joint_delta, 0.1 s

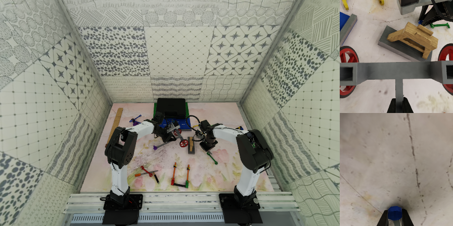R joints 23 107 64 -46 3 -12, 302 -193 14, 2 -5 -100, 56 -83 5, 15. L joints -24 114 75 -30 43 32, 345 27 75, -5 -74 -68, -89 -28 36, 8. Camera -99 53 877, 64 0 -77, -1 -100 -1

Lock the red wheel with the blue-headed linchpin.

R499499497505506501485 L500500500500500500492
